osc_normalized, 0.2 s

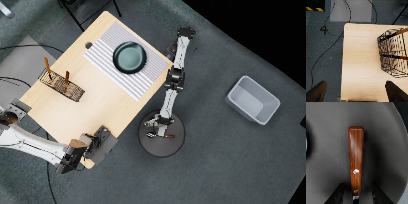R -207 70 444, 10 9 -99, 77 -63 2, 45. L 272 449 963, 48 1 -88, 3 -100 1, 92. Camera -208 137 1712, 10 -12 -99, -77 -64 0

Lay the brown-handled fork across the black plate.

[0.002, -0.003, 0.001, -0.006, -0.003, -0.003, 0.14, 0.000, 0.000, 0.000, 0.000, 0.000, 0.000, -1.00]
